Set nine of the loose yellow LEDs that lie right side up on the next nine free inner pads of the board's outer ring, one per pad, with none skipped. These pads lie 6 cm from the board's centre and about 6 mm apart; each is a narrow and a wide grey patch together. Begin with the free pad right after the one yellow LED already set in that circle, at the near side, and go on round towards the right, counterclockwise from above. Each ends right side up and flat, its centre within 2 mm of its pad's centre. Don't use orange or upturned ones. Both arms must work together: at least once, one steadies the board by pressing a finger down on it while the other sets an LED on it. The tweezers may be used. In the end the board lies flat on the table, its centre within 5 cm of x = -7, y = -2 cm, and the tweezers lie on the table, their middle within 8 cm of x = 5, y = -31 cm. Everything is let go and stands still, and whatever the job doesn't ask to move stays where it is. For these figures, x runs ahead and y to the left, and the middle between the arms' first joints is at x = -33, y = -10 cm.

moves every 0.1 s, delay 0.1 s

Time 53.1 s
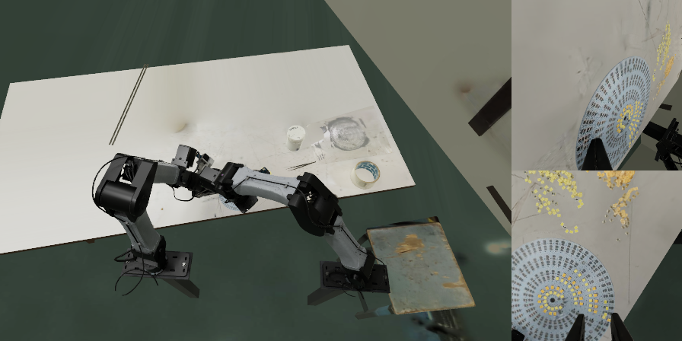C562 R496743353521594528568506427024 L473750365572569506569428501000

R498485511502474502500
R495484515503472502500
R495482517504471503500
R496481520504471503500
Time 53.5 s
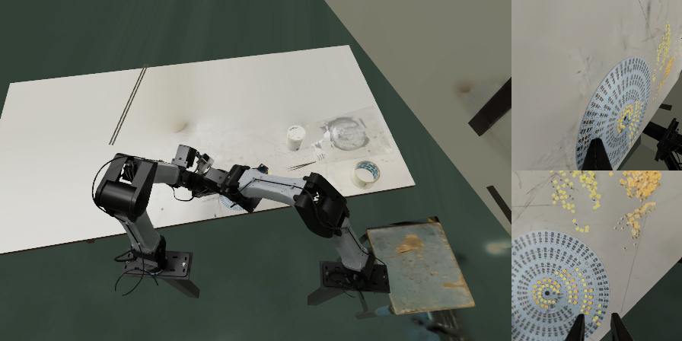C562 R497744353516594531584503446024 L473750365572569506569428501000

R496481520504470504500
R494481521504470504500
R494482520503469504500
R492483519503469504500
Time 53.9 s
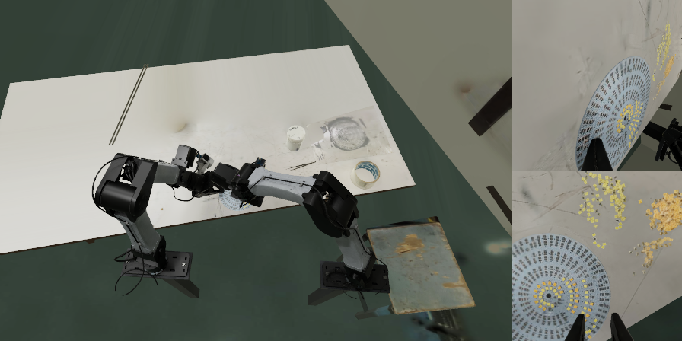C562 R499743358510593534595501470024 L473750365572569506569428501000

R492484518502469505500
R492484517502469505500
R491483517502469506500
R490483517503468506500
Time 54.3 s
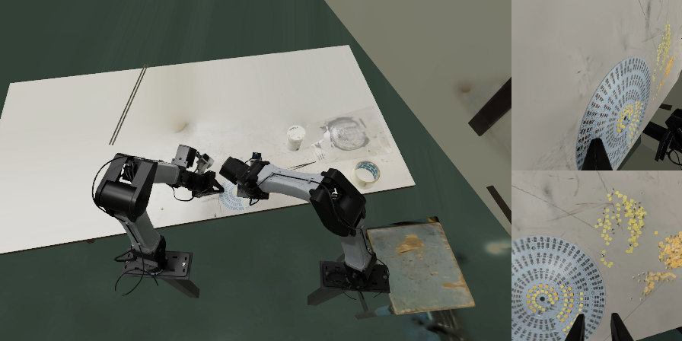C562 R502744362503594534600498496024 L473750365572569506569428501000

R489482517503468506500
R489483516503468506500
R488483516503468506500
R489483515503468506500
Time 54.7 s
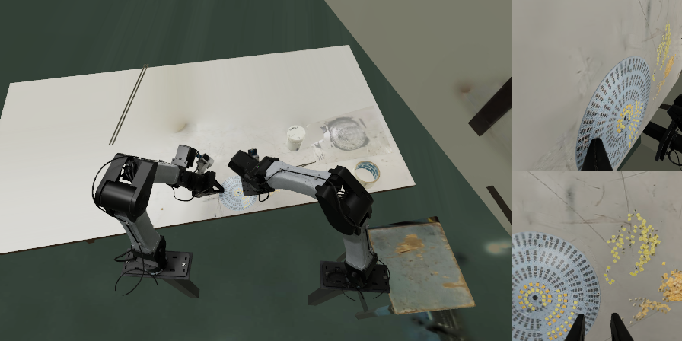C562 R503745365495595532597497524024 L473750365572569506569428501000

R488482514503468507500
R488482513503468507500
R488481512503468507500
R487482511504467507500
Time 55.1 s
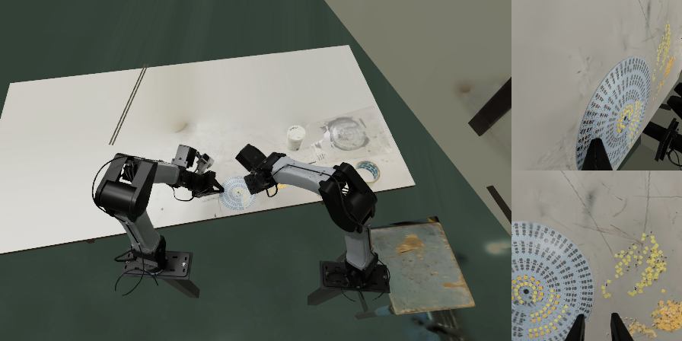C562 R504746368488596527587497549024 L473750365572569506569428501000

R487482510504467507500
R490487509504475507500
R492490508504483508500
R493493507504490508500
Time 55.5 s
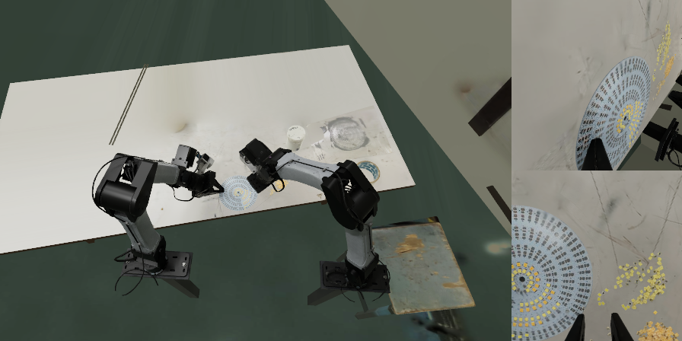C562 R505747370483596523574497567024 L473750365572569506569428501000

R492492507503493508500
R490490509504495509500
R490490509504496509500
R491493507503497508500
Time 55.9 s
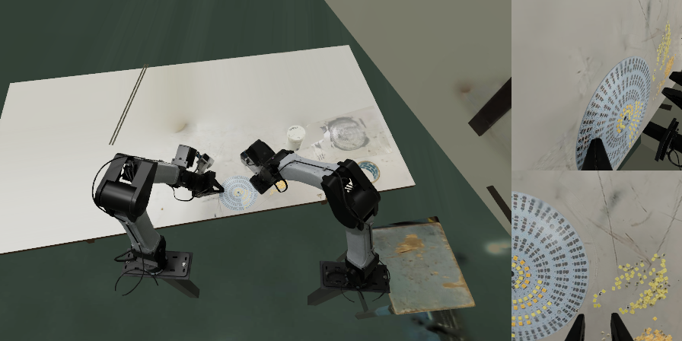C562 R507749370482596523572497570024 L473750365572569506569428501000

R491492507503497508500
R490491507503497508500
R490492507503498508500
R489491507503498508500
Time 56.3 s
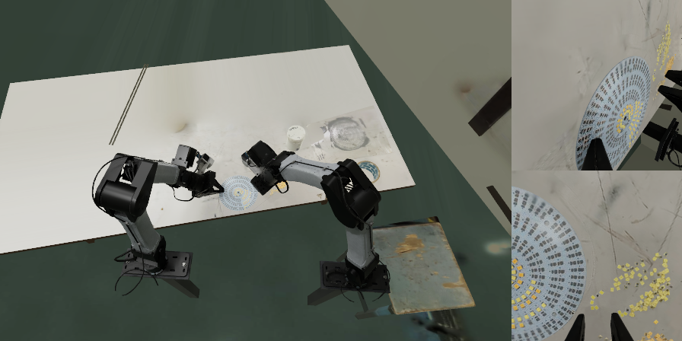C562 R508750370482596523571497570024 L473750365572569506569428501000

R489490507503498508500
R489489507503498508500
R489489506503498507500
R489488506502498507500
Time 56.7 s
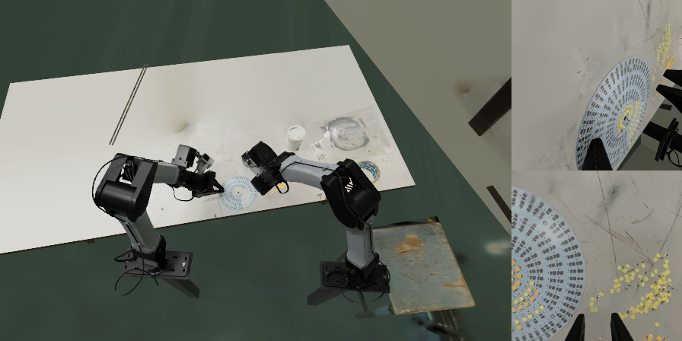C562 R507751370481595523571497570024 L473750365572569506569428501000

R489488506502498507500
R490488506502498506500
R492489506503498505500
R494490505502499504500
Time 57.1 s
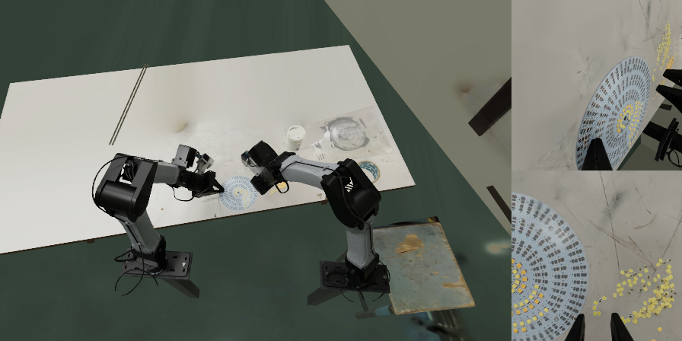C562 R506750371477595523571500571024 L473750365572569506569428501000

R495490504502499503500
R497492503
R498495502
R499497502
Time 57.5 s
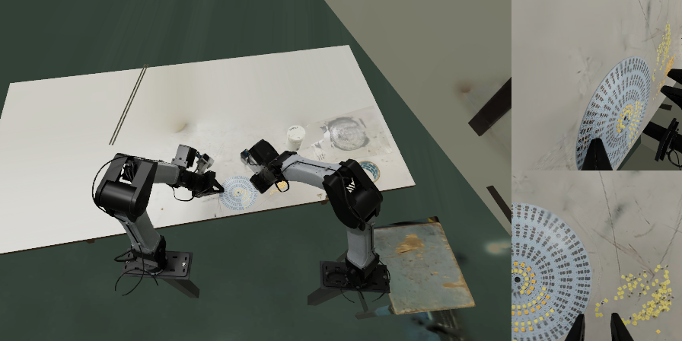C562 R505748371475594524570501572024 L473750365572569506569428501000

R499498501
hold
hold
hold
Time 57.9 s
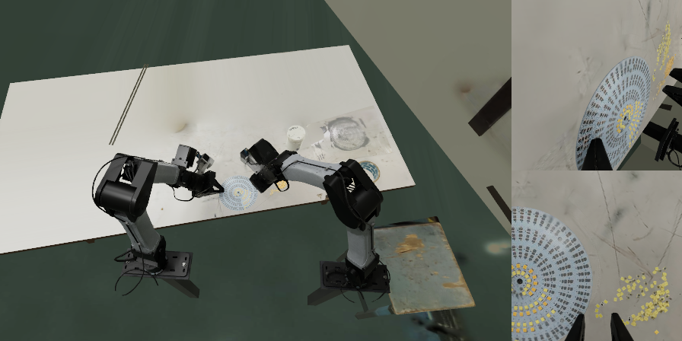C562 R504748372474594524570501572024 L473750365572569506569428501000

hold
R500503502501500501486
R499505504502500502486
R499506504502500502492
R501509501
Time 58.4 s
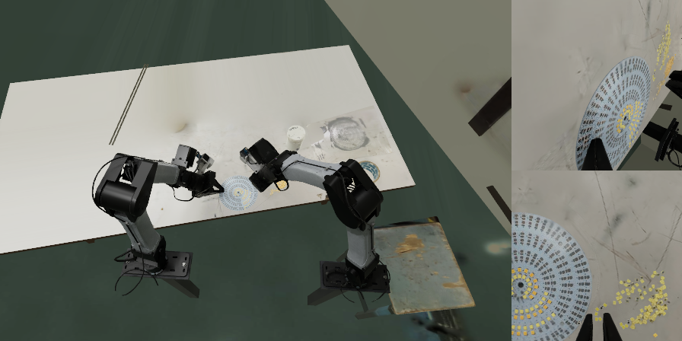C562 R503747373472592527570500571011 L473750365572569506569428501000

R503513497499500499500
R505515494498500498500
R506517493497500497500
R506518493496500497500
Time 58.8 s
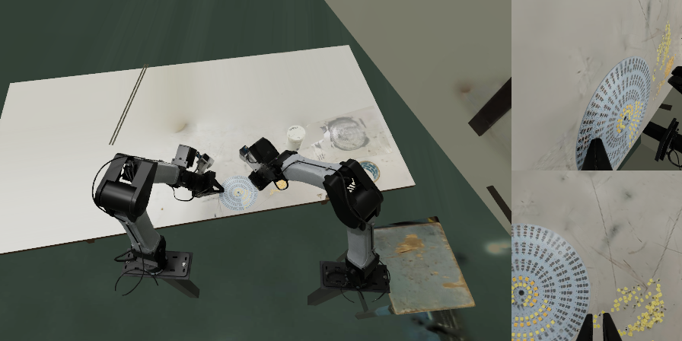C562 R503747374471592528570500571011 L473750365572569506569428501000

R506519493496500497500
R506519492496500497500
R506520492496500496500
R507521492496500496500
R507521492496500496500
R507521492496500496500
R507521492496500496500
R507521492496500496500
R506520493496500496500
R504514495497500497500
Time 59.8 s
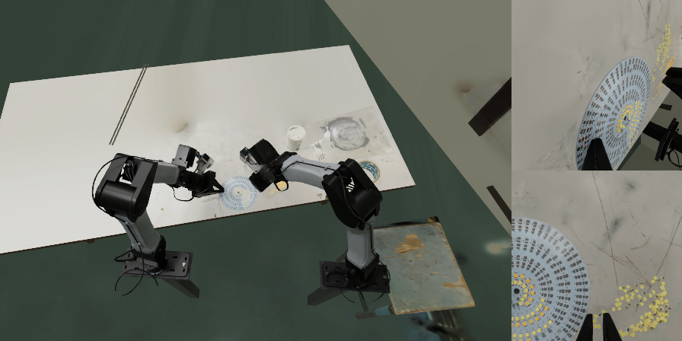C562 R504751373473593526570500571011 L473750365572569506569428501000

R502506498
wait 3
R498486502503500502500
R496473505505500505500
R495463506507500506500
R493454508509500508500
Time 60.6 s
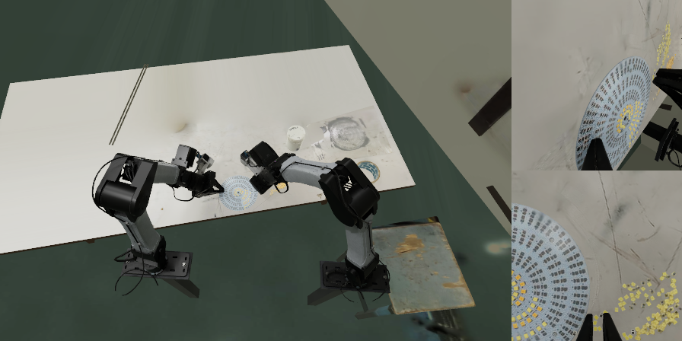C562 R504750373473593526570500571011 L473750365572569506569428501000

R494461505507500506500
R495474502503500502500
R496485498499500499500
R495487497498500498500
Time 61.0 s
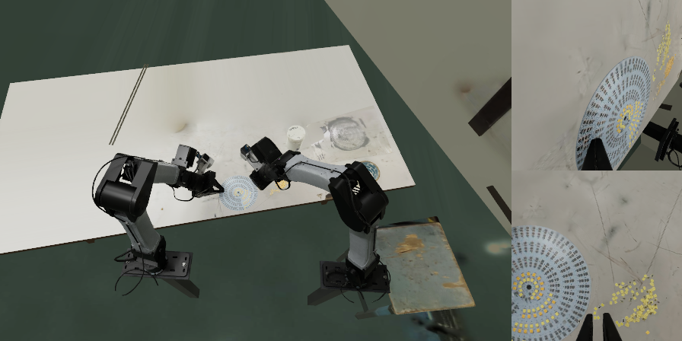C562 R504743373470591529570500571011 L473750365572569506569428501000

R493488497498500498500
R493493495497500498500
R495497495496501497500
R495499496496502496500
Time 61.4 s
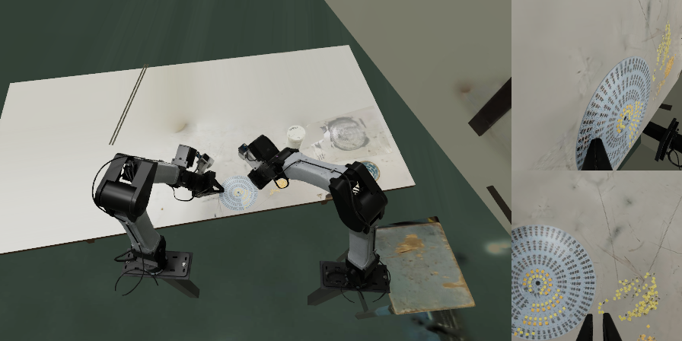C562 R502742372472592526569500572011 L473750365572569506569428501000

R499503499497502497500
R502505501
R505506502
R506506502
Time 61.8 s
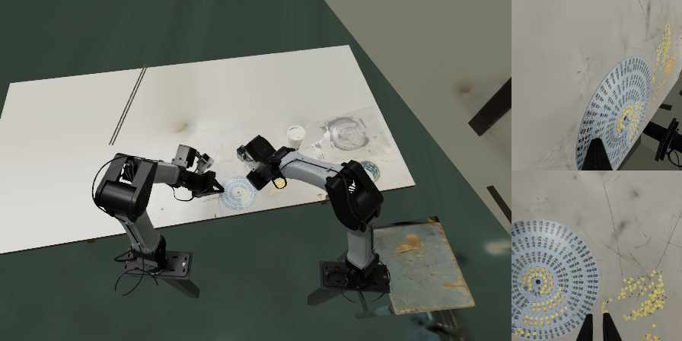C562 R502743371474594524569500572011 L473750365572569506569428501000

R505508502
R505508503
R504508504
R503508503
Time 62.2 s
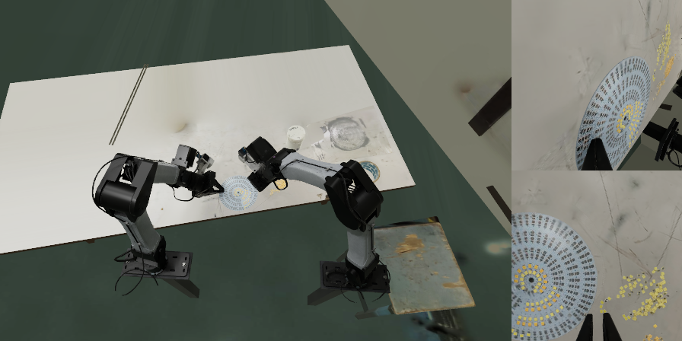C562 R504746371475594524570500571011 L473750365572569506569428501000

R502506503
R501505502
R501503502
R501502502
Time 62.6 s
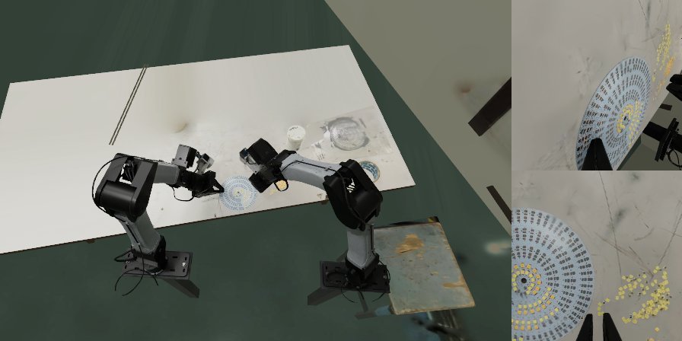C562 R504747371475594524570500571011 L473750365572569506569428501000

R500501503
R500500503
R500500503
R500500502
hold
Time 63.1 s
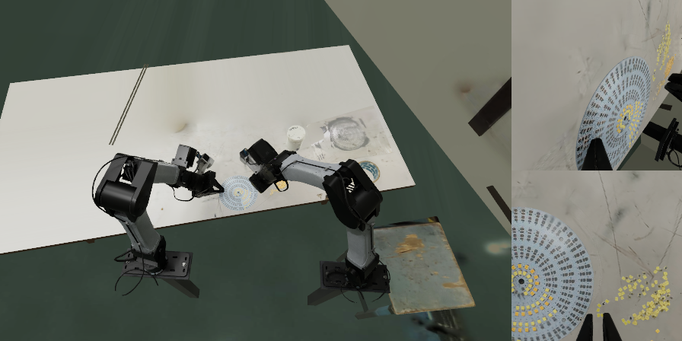C562 R504748371475594524570500571011 L473750365572569506569428501000

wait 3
R500502503502500501500
R499505504503500502500
R500505503502500502500
R501506501
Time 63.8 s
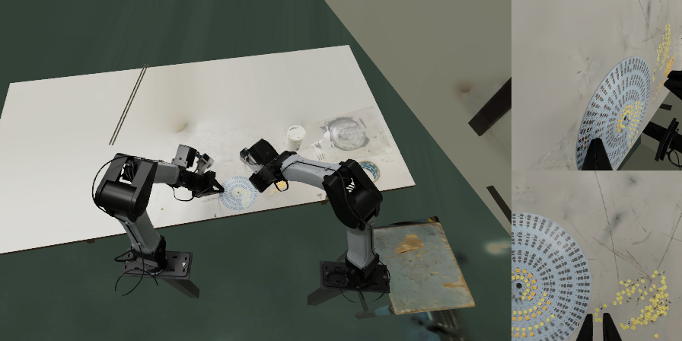C562 R504749372474593526570500571011 L473750365572569506569428501000

R500505500
R500506499500500500500
R501507498499500499500
R501507497
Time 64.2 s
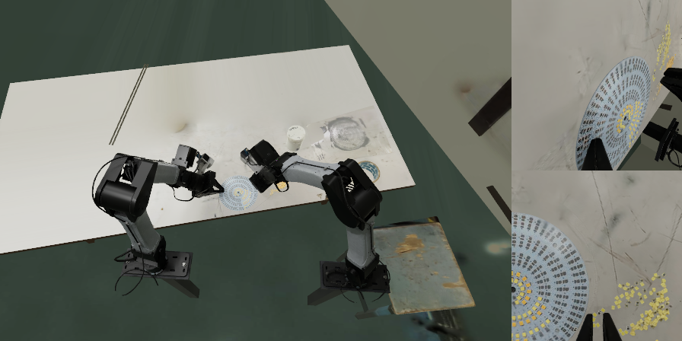C562 R504750373473593527570500571011 L473750365572569506569428501000

R502506497
R501505497499500499500
R501505497
R501505497
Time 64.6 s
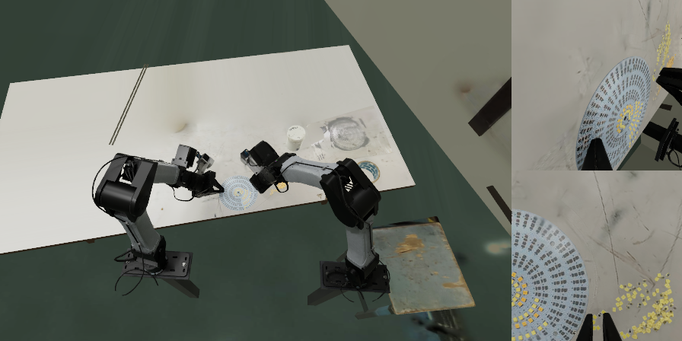C562 R504751373474593526570500571011 L473750365572569506569428501000

R501504497
R501502497
R501503497
R501502497
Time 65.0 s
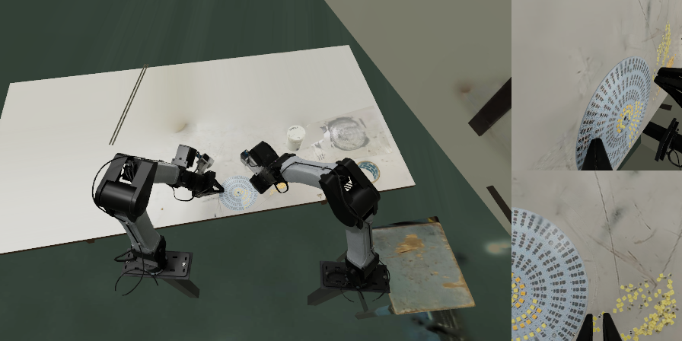C562 R504752373474593526570500571011 L473750365572569506569428501000

R501502497
R501502497
R500501498
R501501498
hold
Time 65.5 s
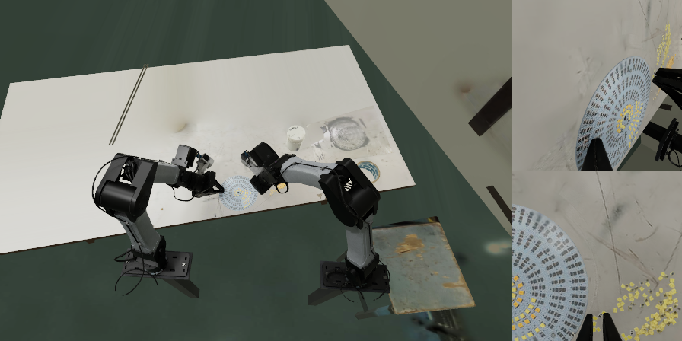C562 R505752372474593526570500571011 L473750365572569506569428501000

hold
R500500499499500499495
R500500499499500499495
R500500499499500499495
hold
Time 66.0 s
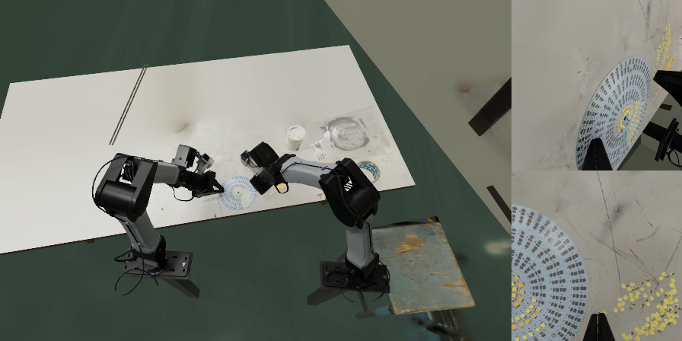C562 R505752372474593526570500571002 L473750365572569506569428501000

hold
hold
hold
R501500500500500500506
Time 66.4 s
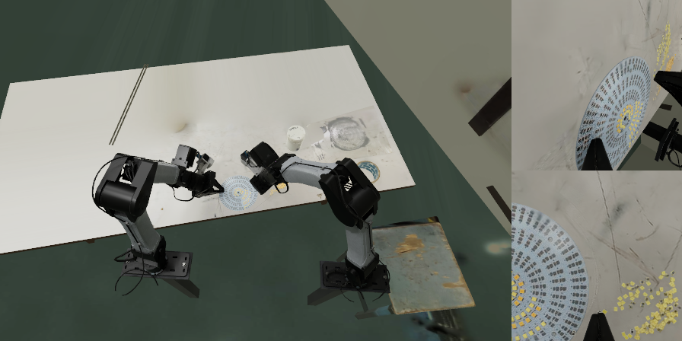C562 R505752372475593525570500571002 L473750365572569506569428501000

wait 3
R498487503503500502500
R495474505505500505500
R494464507507500506500
R493454509509500508500
R492457507509508508500
